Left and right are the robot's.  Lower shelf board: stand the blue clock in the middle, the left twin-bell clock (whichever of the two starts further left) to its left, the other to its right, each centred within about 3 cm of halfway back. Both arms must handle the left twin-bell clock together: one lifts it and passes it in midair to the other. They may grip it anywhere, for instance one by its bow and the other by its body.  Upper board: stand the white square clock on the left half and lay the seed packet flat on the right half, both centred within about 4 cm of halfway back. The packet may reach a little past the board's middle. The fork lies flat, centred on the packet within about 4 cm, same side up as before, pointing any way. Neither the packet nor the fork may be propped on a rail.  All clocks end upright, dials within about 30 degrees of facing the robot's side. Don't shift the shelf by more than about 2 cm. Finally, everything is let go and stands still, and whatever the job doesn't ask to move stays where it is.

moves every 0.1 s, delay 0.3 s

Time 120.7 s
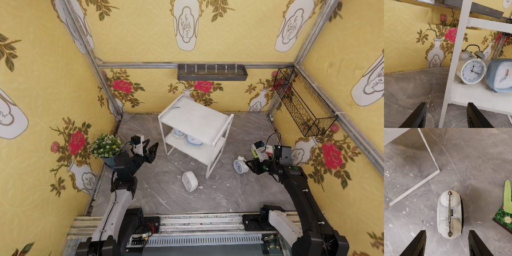C551 R576688349462574555590517540047 L456662361545506589589488456050

R498509512
R497510509
R498508507
R498507506
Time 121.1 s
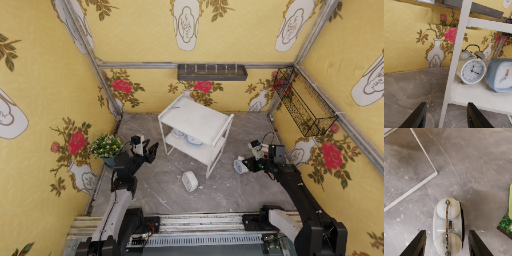C551 R575692353462574556590516540047 L456662361545506589589488456050

R498507506
R498504505
R499501504502500500500
R500499502
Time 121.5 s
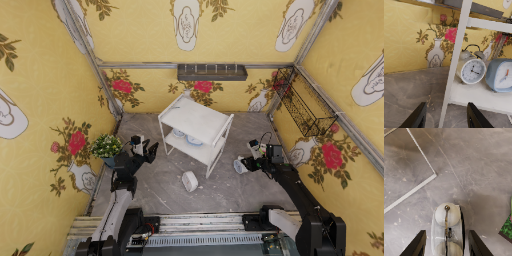C551 R574693355462573557591516539047 L456662361545506589589488456050

R500499502
hold
hold
R499500500501499500460
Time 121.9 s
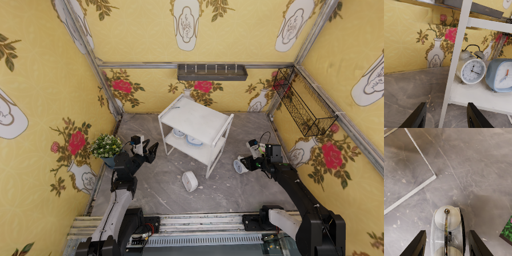C551 R573694356463573557591516539047 L456662361545506589589488456050

R499501500501499500460
R499501500501499500473
R499501500501499500494
hold
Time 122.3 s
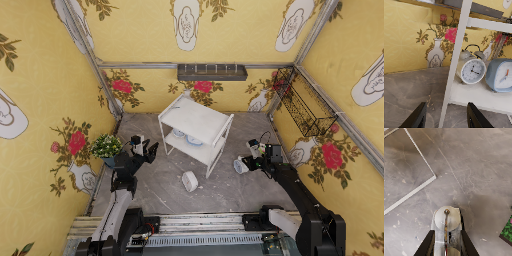C551 R573694356463573557591516539016 L456662361545506589589488456050

hold
hold
R499486502502499500498
R499470503504500500498
R495461516503496500498
